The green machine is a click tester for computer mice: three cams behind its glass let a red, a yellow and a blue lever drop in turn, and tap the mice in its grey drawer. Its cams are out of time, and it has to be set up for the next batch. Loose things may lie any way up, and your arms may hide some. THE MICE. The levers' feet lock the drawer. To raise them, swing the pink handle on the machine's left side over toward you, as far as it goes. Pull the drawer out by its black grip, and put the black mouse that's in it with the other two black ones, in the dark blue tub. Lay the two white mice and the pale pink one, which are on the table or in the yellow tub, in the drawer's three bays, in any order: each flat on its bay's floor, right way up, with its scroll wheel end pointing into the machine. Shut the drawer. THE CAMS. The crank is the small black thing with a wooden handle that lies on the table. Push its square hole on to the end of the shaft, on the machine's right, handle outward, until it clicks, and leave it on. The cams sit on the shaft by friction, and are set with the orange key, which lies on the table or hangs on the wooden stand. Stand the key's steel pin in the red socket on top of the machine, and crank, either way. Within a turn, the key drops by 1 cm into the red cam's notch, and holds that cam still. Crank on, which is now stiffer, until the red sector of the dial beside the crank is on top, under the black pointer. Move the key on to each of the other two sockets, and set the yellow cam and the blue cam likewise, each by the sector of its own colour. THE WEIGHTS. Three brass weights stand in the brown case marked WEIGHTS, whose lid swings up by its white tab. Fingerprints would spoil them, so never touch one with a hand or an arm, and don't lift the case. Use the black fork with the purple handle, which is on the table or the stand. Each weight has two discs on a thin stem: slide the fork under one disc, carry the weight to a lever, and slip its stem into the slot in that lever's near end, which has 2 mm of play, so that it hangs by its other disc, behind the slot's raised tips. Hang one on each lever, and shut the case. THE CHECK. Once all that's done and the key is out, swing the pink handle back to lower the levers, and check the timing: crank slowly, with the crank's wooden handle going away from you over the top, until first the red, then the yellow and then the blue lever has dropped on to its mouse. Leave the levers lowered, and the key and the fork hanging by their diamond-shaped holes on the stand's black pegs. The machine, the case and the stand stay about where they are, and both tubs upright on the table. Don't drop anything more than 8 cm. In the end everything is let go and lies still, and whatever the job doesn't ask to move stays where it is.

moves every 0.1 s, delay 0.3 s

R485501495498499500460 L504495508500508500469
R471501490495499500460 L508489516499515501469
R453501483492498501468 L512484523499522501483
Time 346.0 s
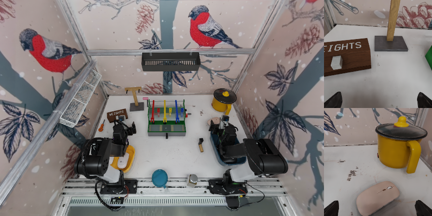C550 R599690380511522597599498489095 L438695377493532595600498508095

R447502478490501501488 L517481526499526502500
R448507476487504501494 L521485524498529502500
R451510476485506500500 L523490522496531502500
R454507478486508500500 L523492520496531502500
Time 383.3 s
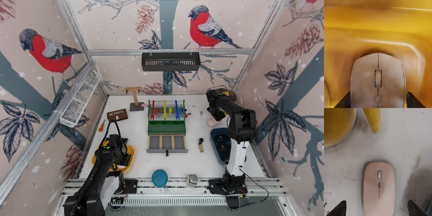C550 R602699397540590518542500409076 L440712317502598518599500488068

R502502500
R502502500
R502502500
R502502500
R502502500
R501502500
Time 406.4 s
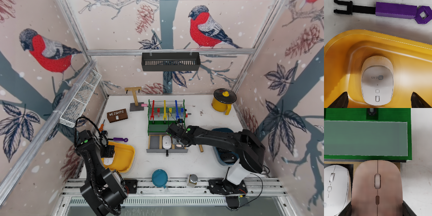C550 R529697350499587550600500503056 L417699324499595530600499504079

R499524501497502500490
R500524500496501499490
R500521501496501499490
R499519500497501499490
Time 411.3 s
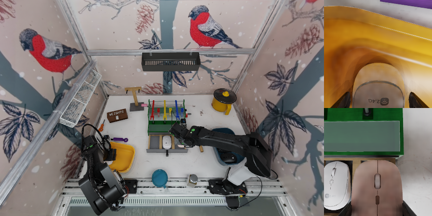C550 R536692346497586551600503502056 L417712325498595531600499509074

R541497492513496499490
R539495494514496500490
R538494496514496501490
R524492501512497500490
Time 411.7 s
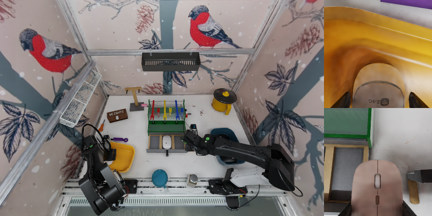C550 R550695339497583555600500506056 L417712325498595531600499509074

R521495502511498499490
R519497502510498499490
R522499500509498499490
R520496501509498500490
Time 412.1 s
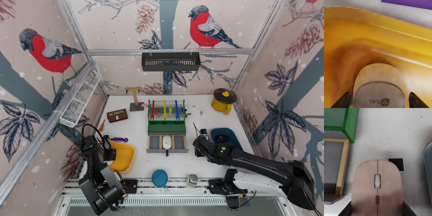C550 R560696336494578562600501509056 L417712325497595531599499510074

R513494503508498499490
R507498504506498499490
R502501506505499499490
R501502508505499500490
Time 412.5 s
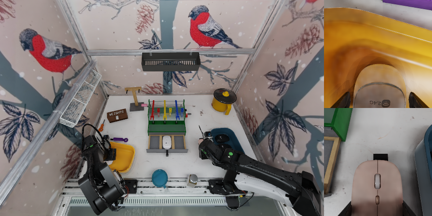C550 R567698334493575566599500510056 L417712325497595531599500510074

R499501509505500501490
R498499509505500501490
R496500509505499502490
R497499508504499502490
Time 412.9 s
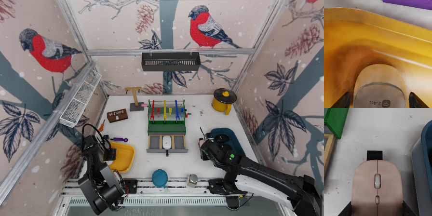C550 R568700335494574566599499510056 L417712325497595531599500510074

R497497507504499502490
R495493506504499502490
R494493505504498502490
R495493504504498502490
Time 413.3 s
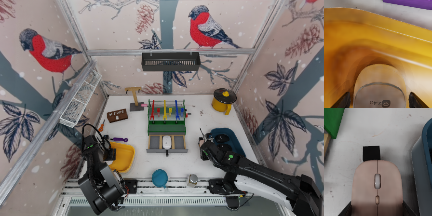C550 R569702336495574567600498510056 L417712325497595531599500510074

R496493504504499502490
R497494504503499502490
R497494504503499501490
R497494504503499502490
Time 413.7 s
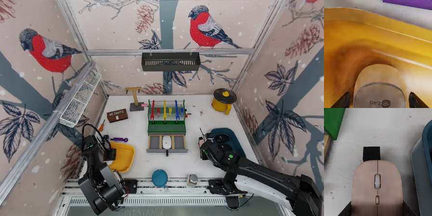C550 R568702336494574568599499510056 L417712325497595531599500510074

R496494504503499502490
R496494504503499502490
R496495504503499501490
R496494504503499502490
R496494504503499502490
R497493504503499502490 L500501500500500500495
R496494503503499502490 L500501500500500500495
R496494503503499502490 L500500500500500500490
R496494503503499502490 L499499501500500500490
R497494504503499502490 L499499501500500500490
R497494504503499502490 L499499501500500500490
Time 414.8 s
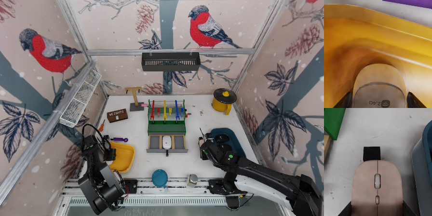C550 R568702336494573568599499510056 L417712325497595530599499510066

R497494504503499502490 L499499501500500500490
R496495503503499501490 L499499501500500500495
R496495503503499501490 L499499501500500500495
R497495503503499502490 L499499501500500500495
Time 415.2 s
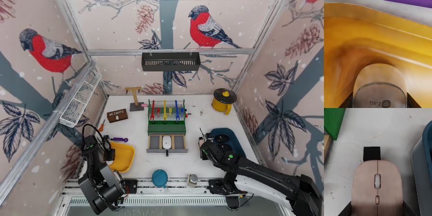C550 R568702336494573568599498510056 L417712325497595530599499510060

R497493504503499502490 L499499501500500500505
R497494504503499502490
R497494504503499502490
R496494504503499502490 L500484500
R496494503503499502490 L500470500
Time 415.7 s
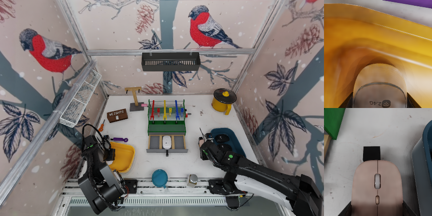C550 R568702336494574568599498510055 L417712325498595530599499510060

R496495503503499502490 L505449504501504501500
R496494504503499502490 L511435508501509502500
R497494504503499502490 L529437512499518501500
R497494504503499502490 L543445512496525500500
